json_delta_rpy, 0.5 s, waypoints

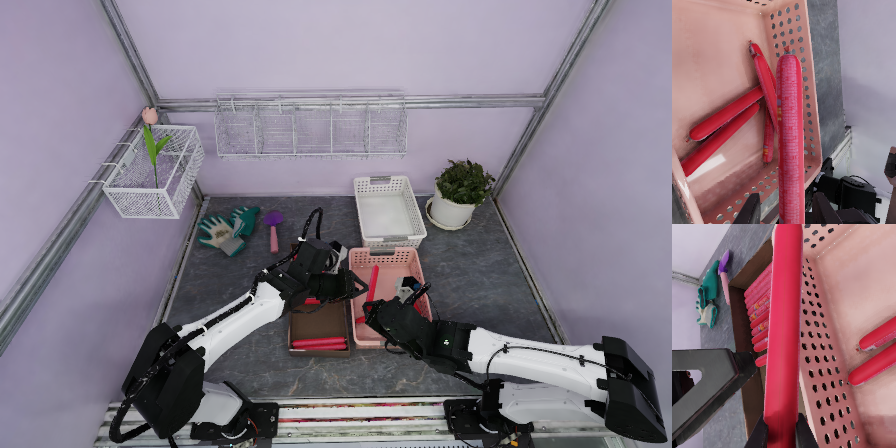R 214 -19 149, 68 45 -58, -18 -66 -73, 16. L 256 0 165, 20 -79 -58, -15 -61 77, 32. Camera -113 67 870, 64 -1 -77, -2 -100 0

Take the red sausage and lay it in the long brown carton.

{"right": {"rotation": {"roll": -0.3, "pitch": 0.1, "yaw": 0.4}, "grip": 0.10}, "left": {"position": {"x": 8.2, "y": -28.2, "z": -16.2}, "rotation": {"roll": 1.6, "pitch": 3.3, "yaw": -1.4}}}
